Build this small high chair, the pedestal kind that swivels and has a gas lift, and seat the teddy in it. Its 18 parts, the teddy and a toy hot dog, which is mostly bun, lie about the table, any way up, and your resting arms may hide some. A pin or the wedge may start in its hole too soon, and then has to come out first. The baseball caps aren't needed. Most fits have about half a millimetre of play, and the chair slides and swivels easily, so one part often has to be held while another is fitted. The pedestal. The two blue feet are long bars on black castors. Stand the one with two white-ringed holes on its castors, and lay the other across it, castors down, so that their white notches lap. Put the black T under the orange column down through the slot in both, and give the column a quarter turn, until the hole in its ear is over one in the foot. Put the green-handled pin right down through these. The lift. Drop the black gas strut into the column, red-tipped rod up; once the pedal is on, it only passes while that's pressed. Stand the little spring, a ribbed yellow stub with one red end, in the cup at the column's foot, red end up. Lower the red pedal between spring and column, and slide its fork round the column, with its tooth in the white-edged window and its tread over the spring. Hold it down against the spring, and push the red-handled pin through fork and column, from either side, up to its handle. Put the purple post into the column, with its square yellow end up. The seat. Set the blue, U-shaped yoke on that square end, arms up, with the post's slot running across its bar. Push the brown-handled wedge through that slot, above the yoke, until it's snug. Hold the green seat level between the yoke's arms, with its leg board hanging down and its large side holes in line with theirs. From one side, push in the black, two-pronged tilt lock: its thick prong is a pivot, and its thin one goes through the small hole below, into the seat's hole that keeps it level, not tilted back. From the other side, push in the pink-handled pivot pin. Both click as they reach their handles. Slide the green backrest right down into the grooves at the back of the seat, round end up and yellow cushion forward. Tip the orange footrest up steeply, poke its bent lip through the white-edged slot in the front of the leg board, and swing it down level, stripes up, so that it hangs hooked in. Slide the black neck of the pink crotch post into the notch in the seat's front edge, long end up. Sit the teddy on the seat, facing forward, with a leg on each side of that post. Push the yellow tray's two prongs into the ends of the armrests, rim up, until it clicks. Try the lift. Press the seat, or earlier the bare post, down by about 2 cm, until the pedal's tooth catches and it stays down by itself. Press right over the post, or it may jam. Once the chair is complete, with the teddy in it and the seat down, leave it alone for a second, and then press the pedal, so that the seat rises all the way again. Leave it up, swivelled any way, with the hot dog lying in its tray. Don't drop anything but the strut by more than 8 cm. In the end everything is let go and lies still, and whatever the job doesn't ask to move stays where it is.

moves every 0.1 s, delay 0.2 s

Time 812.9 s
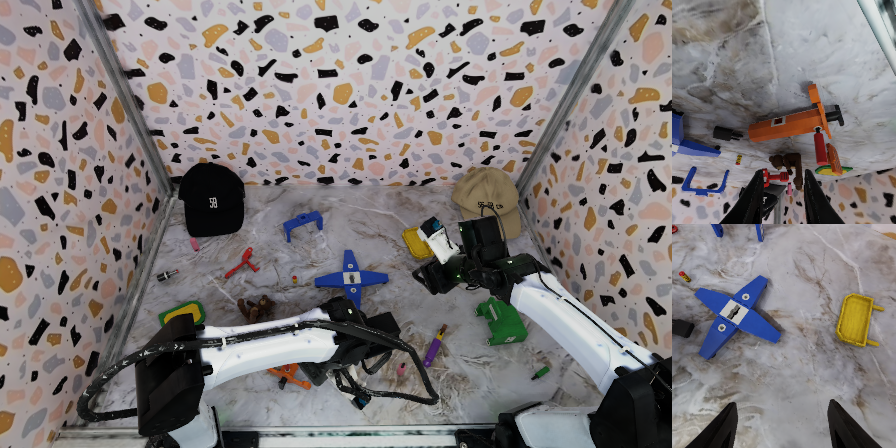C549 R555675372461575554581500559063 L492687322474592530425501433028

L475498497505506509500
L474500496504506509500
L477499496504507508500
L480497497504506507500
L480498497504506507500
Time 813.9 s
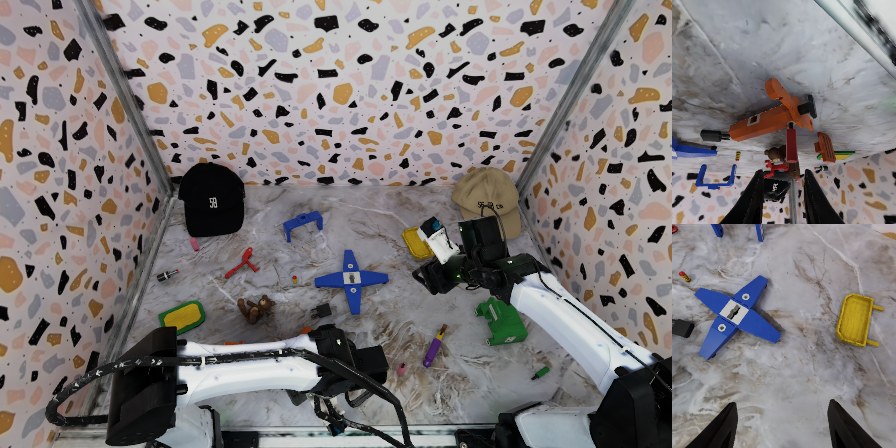C549 R555675372461575554581500559063 L485688317471588537418498443028

L487496502503502505500
L487496502503502505500
L487496502502501504500
L490497501501501504500
L493498500
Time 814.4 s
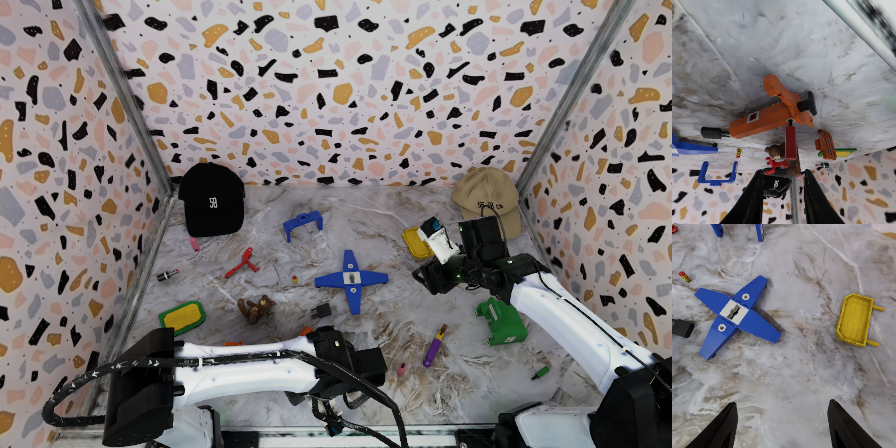C549 R555675372461575554581500559063 L483688318471587540417498444028

L496500500
L498500500
hold
hold
hold
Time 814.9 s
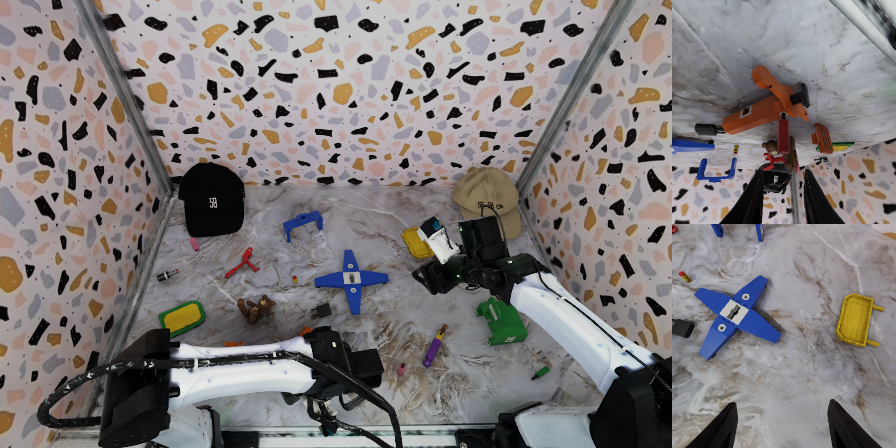C549 R555675372461575554581500559063 L482687318469586540417496445028

hold
L499510504
L496517509500501499500
L497517509
L500516511501501497500
L504513510502501495500
L503513510502500495500
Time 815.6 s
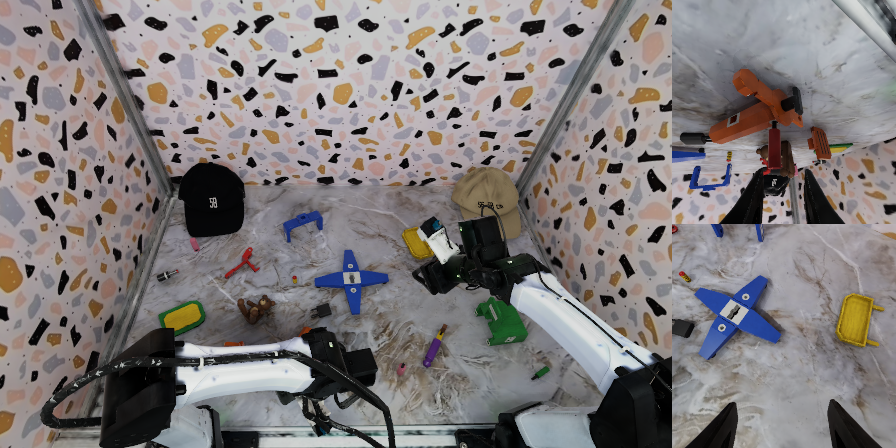C549 R555675372461575554581500559063 L479692320466586539417492445028

L503511509502500495500
L504507508502500495500
L504506507502500496500
L503506507501499496500
L501507507501499497500
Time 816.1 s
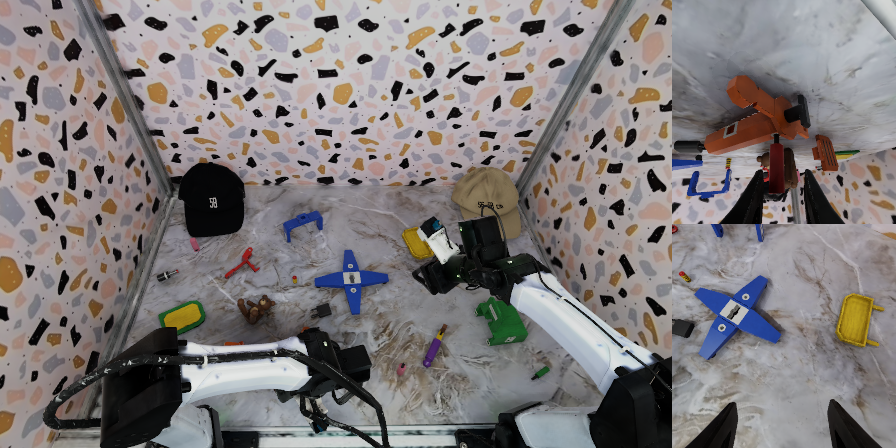C549 R555675372461575554581500559063 L478696322468586540416494446028

L500508506501499497500
L502506505501499497500
L503504504502499497500
L504502504502499497500
L503501503501499497500
